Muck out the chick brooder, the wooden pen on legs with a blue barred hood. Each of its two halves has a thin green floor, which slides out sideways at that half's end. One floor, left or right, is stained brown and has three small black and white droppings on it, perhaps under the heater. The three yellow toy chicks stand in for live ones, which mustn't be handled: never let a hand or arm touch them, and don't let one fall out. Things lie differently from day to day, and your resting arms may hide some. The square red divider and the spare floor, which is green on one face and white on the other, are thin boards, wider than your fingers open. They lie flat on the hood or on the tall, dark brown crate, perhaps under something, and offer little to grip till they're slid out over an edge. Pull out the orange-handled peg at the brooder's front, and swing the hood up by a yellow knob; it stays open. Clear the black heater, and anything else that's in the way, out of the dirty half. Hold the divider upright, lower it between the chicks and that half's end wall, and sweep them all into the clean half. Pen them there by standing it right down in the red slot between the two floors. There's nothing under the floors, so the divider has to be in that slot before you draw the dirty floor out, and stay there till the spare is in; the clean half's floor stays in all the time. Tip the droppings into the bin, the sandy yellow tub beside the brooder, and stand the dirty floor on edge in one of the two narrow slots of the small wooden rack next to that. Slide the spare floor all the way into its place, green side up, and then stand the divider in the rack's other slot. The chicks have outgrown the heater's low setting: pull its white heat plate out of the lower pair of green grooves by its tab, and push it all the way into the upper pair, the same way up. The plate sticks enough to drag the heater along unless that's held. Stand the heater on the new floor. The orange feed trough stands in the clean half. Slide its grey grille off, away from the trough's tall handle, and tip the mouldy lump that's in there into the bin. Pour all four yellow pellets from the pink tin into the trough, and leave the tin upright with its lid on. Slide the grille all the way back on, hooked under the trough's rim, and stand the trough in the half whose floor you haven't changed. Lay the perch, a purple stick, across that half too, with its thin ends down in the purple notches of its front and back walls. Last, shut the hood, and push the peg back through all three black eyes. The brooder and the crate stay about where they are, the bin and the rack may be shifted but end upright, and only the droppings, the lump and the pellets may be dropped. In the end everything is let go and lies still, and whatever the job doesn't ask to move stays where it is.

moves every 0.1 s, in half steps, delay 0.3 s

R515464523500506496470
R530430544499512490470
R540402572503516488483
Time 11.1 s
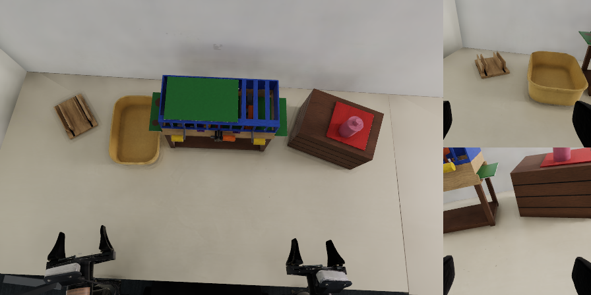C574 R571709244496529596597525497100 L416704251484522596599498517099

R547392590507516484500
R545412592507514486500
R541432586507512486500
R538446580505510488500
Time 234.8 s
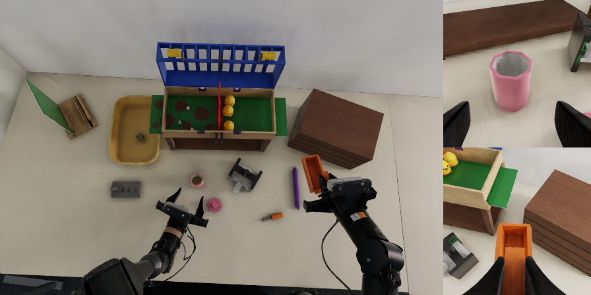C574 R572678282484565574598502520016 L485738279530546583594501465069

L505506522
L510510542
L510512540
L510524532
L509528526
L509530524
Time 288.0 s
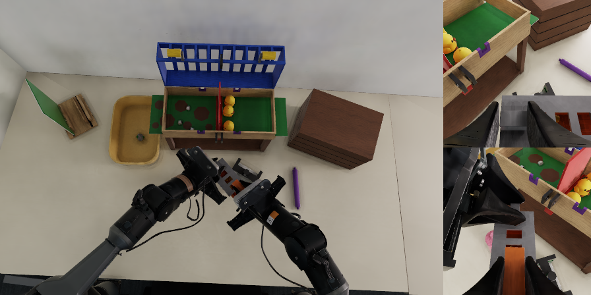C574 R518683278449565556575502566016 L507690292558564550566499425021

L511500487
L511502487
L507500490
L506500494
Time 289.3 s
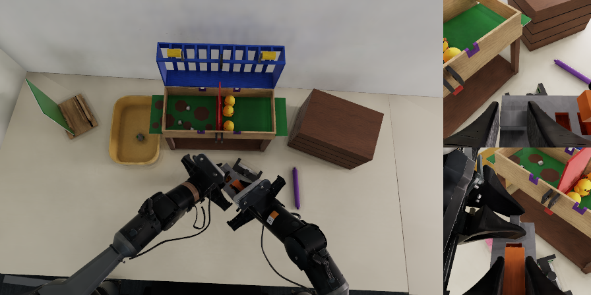C574 R518683278449565556575502566016 L509690289557564551566501425021

L504502496
L504502498
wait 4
L500500500
L498500502
L498500502500500500523
L498500502500500500523
L498500502500500498518
L489500513
L489500513
L489500511
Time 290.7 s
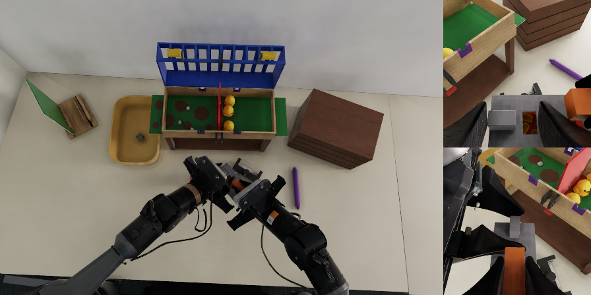C574 R518682278449565557575501566016 L511690287558564550565500424043

L491500511
L480486497
L467472484
L458462470
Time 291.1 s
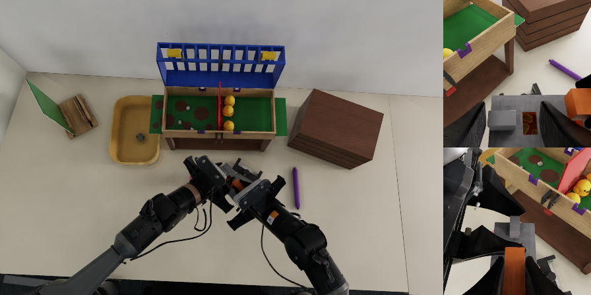C574 R518682278449565557575501566016 L511690287559564550565500424043

L456458464498498502500
L469474476
L481492487
L490502495
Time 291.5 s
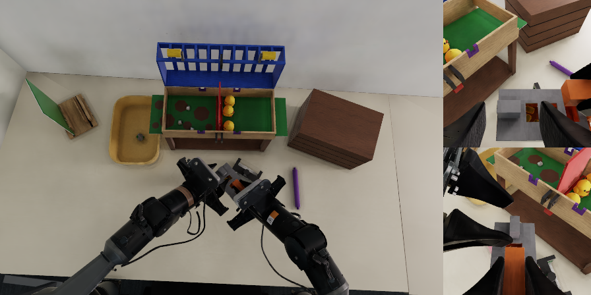C574 R518682278449565557575501566016 L507685285559562551566500425043

L492504498
L492504498
L492504498
L494502498
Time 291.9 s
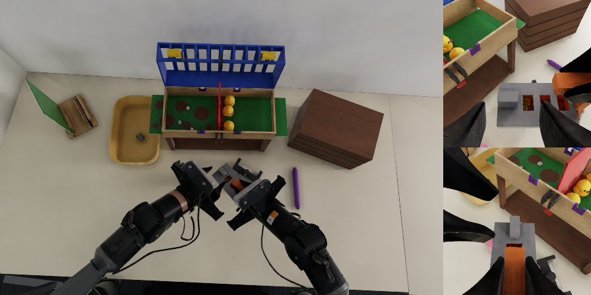C574 R518682278449565557575501566016 L504683283559563551566499425043

L496500498
hold
hold
hold
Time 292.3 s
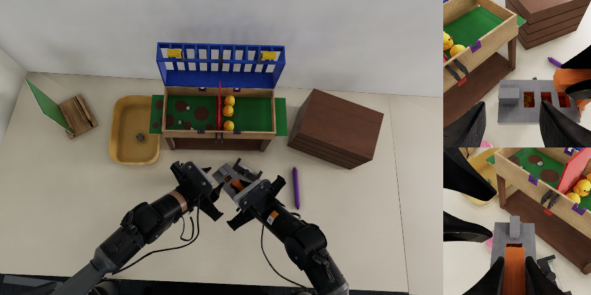C574 R518682278449565557575501566016 L504683283558564551566500425043

hold
R511488523500510500490 L485492477502502496482
R521474549500520500490 L471484451504502492482
R528464569500528500490 L460478434505502490491
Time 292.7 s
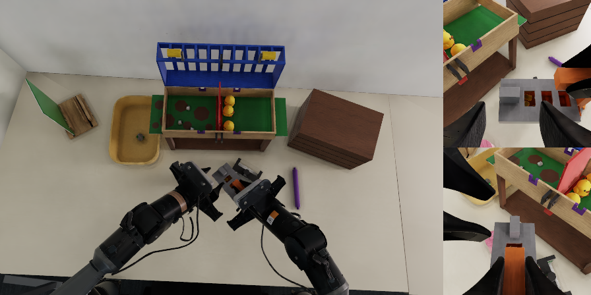C574 R518682278449565557575501566016 L503683283558564551566500425043

R527474557502522498490 L475478451503500490500
R529474558502524498490 L474484457503498486500
R532472564500526498490 L468492458503492482500
R536466574500530498490 L457498452503490480500
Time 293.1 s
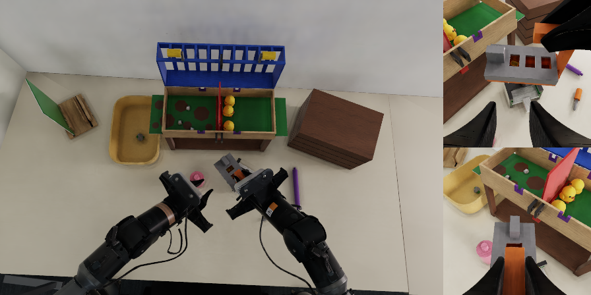C574 R520678285453564561581502559016 L497681275559562551566499425026

R533474556500524498490 L470496466501492482500
R533474556500524498490 L477498491501490482500
R535472562500526498490 L482502509499484480500
R538464574500532498490 L479508517497478478500
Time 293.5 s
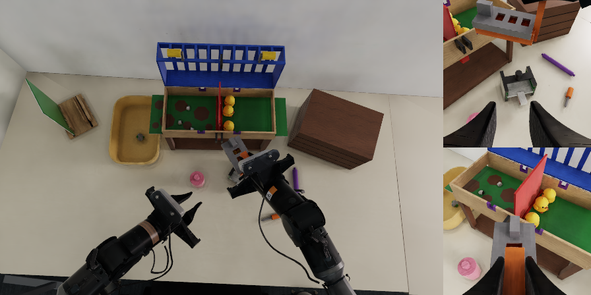C574 R523673295462564567588502548016 L491681268561557554569494428026

R533474556500524498490 L485504515497482482500
R533476558500524498490 L485504525497482482500
R536476566500526498490 L486504535499480482500
R538472578500530498490 L484508543497476480500
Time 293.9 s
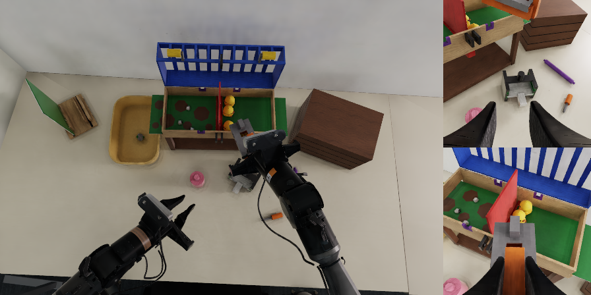C574 R526669305471564571593503536016 L487682267562553559574486434026

R533480554500524498490 L492506532497482484500
R535504552500524496490 L488510537497482484500
R539522558502528498490 L484514545495480482500
R542532566502530498490 L483518549495478480500
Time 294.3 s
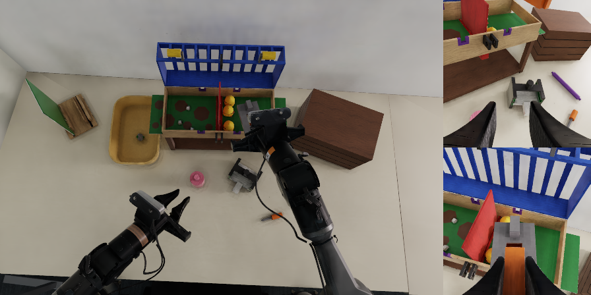C574 R529665315480565574597503524016 L484683272559548565580478444026

R539550560502528498490 L481518549495476480500
R533560550504522498490 L479518547495476480500
R526566545506518498490 L477516547495476478500
R520548531506512498490 L484512535497482482500
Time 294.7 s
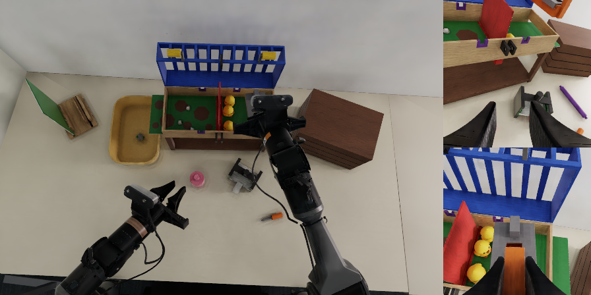C574 R534671325492566575600502508016 L481686279555545571584468455026

R515526519504506498490 L476516541497478478500
R513504509 L465520552495472474500
R510494505 L451526561494466468500
R510494505 L447526559496464468500
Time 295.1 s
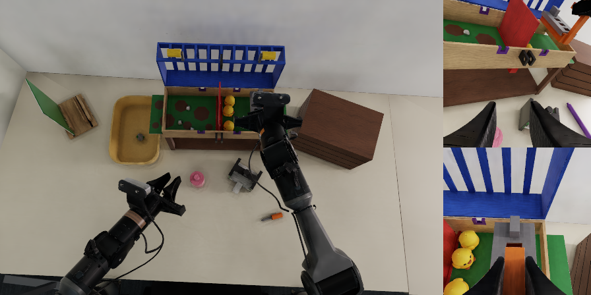C574 R536680330498566575600502501016 L478688284551542575585460465026

R510494505 L443526555498464466500
R510494505 L441524553500466466500
R510494503 L435524550500464462500
R506496502 L434524546502466462500
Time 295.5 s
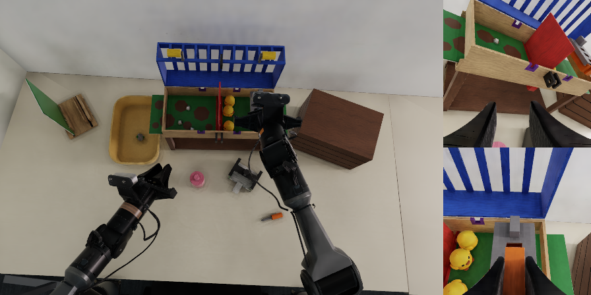C574 R536680330498566575600502500016 L470692292542538583583446483026

R504498500 L434524540504468464500
L434522536504470462500
L436520530506472462500
R500496498 L437520525506474460500
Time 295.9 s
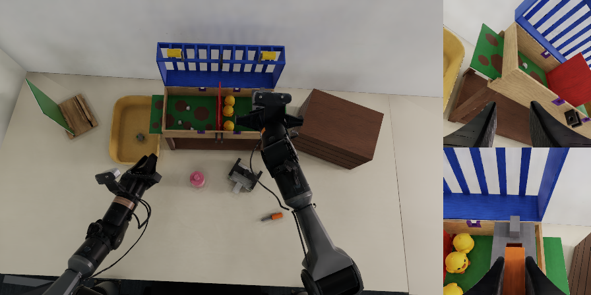C574 R537680331499565576600501500016 L459697300530531590571430500026

R500496500 L443518521506478458500
R500496500 L449518519508482456500
R500496498 L461516520507486454500
R500496500 L467514524509490453500
